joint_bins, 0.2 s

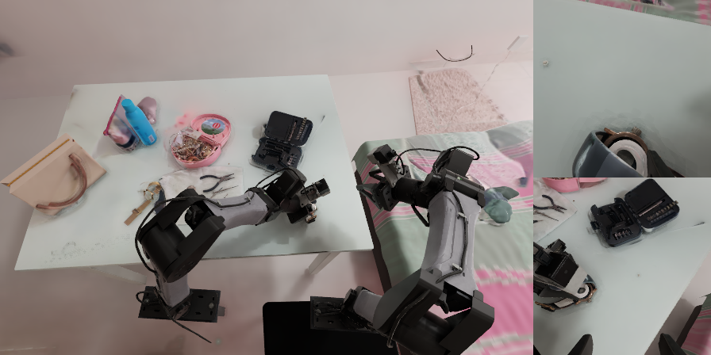R joints -28 80 66 -59 -47 -68, 308 -249 192, 51 56 -65, 74 -68 -1, 54. L joints -45 107 57 2 16 16, 296 -120 37, 27 -63 -73, -92 -39 0, 33. Camera -25 -6 827, 46 3 -89, 6 -100 0

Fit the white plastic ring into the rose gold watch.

128 128 128 128 128 128 151 128 131 129 129 128 130 81
